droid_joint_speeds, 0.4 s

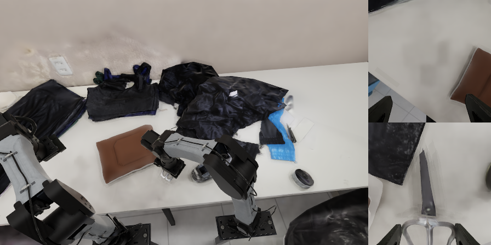R joints 49 110 76 -54 1 88, 234 35 44, 4 1 -100, -63 -78 -3, 66. L joints 42 88 86 -69 0 1, 252 452 212, 24 21 -95, 66 -75 0, 89. Camera -82 -14 837, 57 -3 -82, -9 -100 -3

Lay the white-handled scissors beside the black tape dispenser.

[0.00, 0.04, -0.04, 0.08, 0.00, 0.00, 0.40, 0.00, 0.00, 0.00, 0.00, 0.00, 0.00, 0.03]
